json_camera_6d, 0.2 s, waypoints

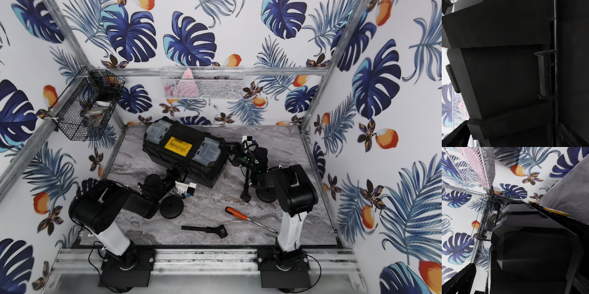R 21 10 905, -81 -45 37, 16 45 88, 92. L -162 94 887, 59 -58 57, -16 61 78, 92. Camera 894, 0 -63 -78
{"right": {"position": [0.021, 0.010, 0.905], "rotation": [0.561, -0.772, 0.298, 0.156, 0.453, 0.878], "gripper": 0.092}, "left": {"position": [-0.162, 0.094, 0.887], "rotation": [0.794, 0.546, -0.268, -0.155, 0.608, 0.779], "gripper": 0.092}}

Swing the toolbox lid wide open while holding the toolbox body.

{"right": {"position": [0.021, 0.003, 0.896], "rotation": [0.566, -0.792, 0.229, 0.186, 0.394, 0.900], "gripper": 0.092}, "left": {"position": [-0.172, 0.097, 0.894], "rotation": [0.828, 0.466, -0.313, -0.097, 0.667, 0.738], "gripper": 0.092}}
